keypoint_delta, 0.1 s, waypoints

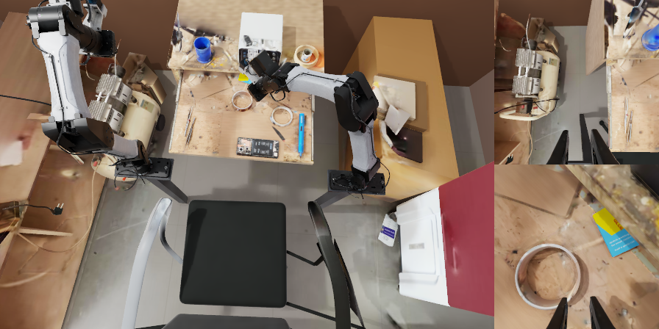R 35 914 593, -36 86 35, 70 0 72, 23. L -404 669 573, 2 88 47, 100 1 -6, 23. Camera 985, 1 95 30, 100 -1 0

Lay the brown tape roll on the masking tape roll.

R500500499497499500504499505 L500499498506499502497498503
